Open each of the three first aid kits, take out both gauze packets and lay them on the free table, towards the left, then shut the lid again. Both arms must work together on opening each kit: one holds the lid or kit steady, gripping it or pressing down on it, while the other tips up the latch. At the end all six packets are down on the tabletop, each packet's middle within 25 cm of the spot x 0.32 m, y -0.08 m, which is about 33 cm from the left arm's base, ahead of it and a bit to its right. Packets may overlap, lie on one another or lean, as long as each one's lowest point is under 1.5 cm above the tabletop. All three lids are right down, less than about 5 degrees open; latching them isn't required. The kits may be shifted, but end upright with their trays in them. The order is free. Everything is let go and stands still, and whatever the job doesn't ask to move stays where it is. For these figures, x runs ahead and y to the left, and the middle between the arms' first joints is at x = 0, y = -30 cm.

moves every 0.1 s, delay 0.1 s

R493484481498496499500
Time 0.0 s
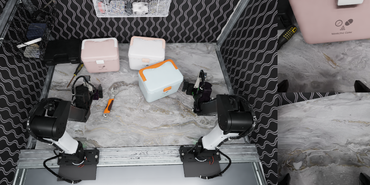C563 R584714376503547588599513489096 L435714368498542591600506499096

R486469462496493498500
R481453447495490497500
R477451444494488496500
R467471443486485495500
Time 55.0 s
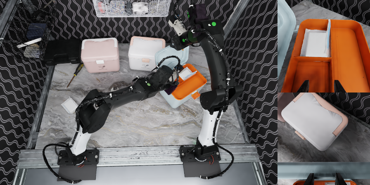C563 R544655393467582547583501556030 L553690361569554549557501418039

L523478516507501489500
L520480513506501491500
L515481510505501492500
L512482508505501493500
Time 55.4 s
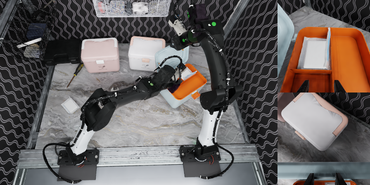C563 R544655393467582547583501556030 L558689364571549550557501418039

L510483506504501494500
L509484506504501494500
L509485506503501495500
L509484506503501495500
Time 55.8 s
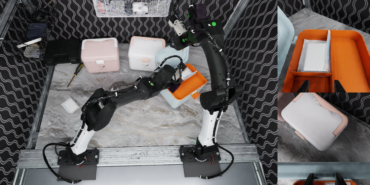C563 R544655393467582547583501556030 L558689365572548551557501418039

L509485506503501495500
L508486505503501495500
L508487505503501495500
L508487505503501495500
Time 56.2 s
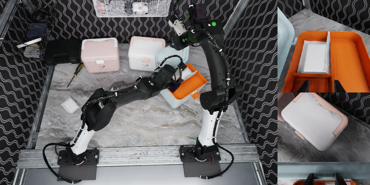C563 R544655393467582547583501556030 L558688365572548551557501418039

L508487505503501495500
L508487505503501495500
L508487505503501495500
L507488505503501496500
L505490504502500497500
L502493503
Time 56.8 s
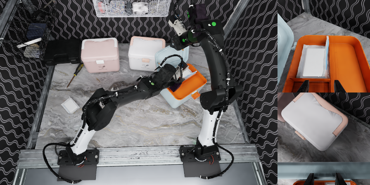C563 R544655393467582547583501556030 L560686366574545551556501417039

L501497503
L501498502
L500498502
L500499502
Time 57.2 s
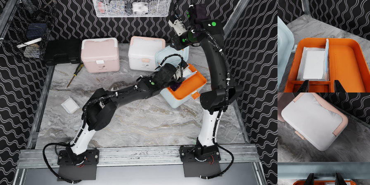C563 R544655393467582547583501556030 L560685366574544551556501417039

L500499502
L500499502
L500498502
L500499502
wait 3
L509504503
L517508504
L516509503
L514513501
L511511501
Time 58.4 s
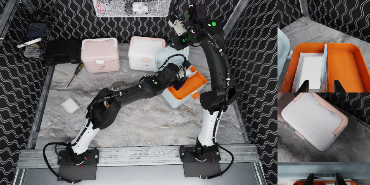C563 R544655393467582547583501556030 L565687367575542551556501417039

L510508504
L506507503
L504508502
L504508502499499502500
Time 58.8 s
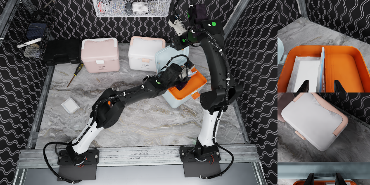C563 R544655393467582547583501556030 L569689369576542551555501417039

L505509502
L505510502
L505510502
L503509501
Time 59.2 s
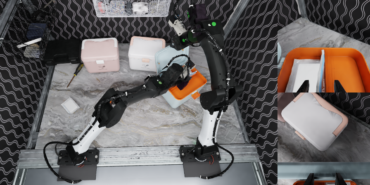C563 R544655393467582547583501556030 L571690370576541551555501417039

L501507500
L499506498
L499504498
L499504498
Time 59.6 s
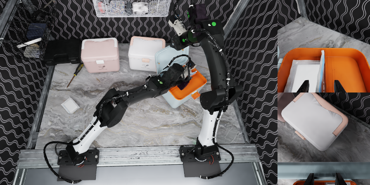C563 R544655393467582547583501556030 L572691371576542550555501417039

L499504499
L499504499
L499504499
L498505499
L498505499
L498505499
L498505499
L498505499
L499505499
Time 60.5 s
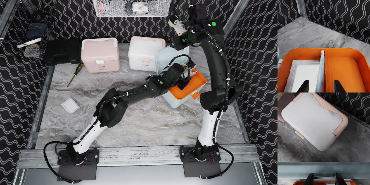C563 R544655393467582547583501556030 L572691371575542550555501417039

L499504499
L500502499
hold
hold
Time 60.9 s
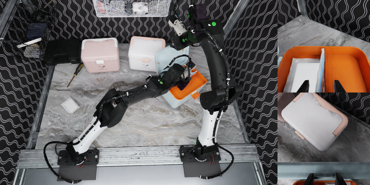C563 R544655393467582547583501556030 L571691370575543551556501417039

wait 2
L500500499500500500495
L500500500500500500495
L500500500500500500494
L500500500500500500494
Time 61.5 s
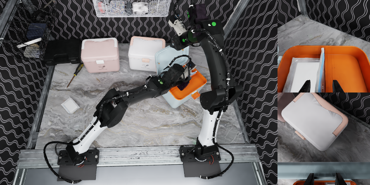C563 R544655393467582547583501556030 L571692370574543551556502417034

L500500500500500500494
L500500500500500500494
L500500500500500500494
L500500500500500500494
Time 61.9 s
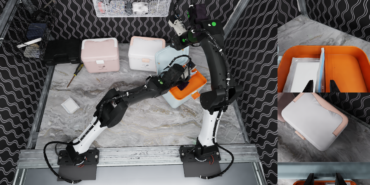C563 R544655393467582547583501556030 L571692370574543551556502417026

L500500500500500500494
L500500500500500499494
L500500500500500500494
L500500500500500500494
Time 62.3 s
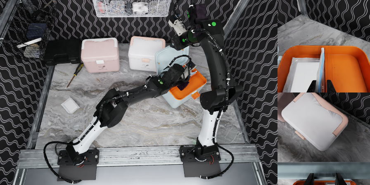C563 R544655393467582547583501556030 L571692370574543551556502417017

L500500500500500499494
L500500500500500500495
L500500500500500500495
L500500500500500500495
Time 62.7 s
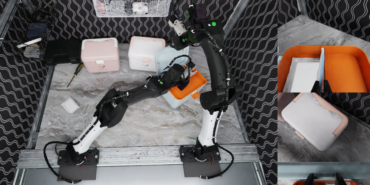C563 R544655393467582547583501556030 L571692370574543551556502417008

L500500500500500500495
hold
hold
hold
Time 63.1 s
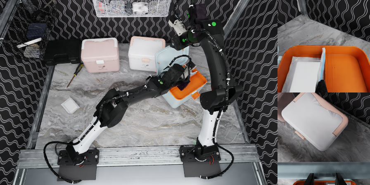C563 R544655393467582547583501556030 L571692370574543551556502417001

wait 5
L501489498502500501500
L502477496505499503500
L506468490511499507500
L508464486517500510500
L508466481519500513500
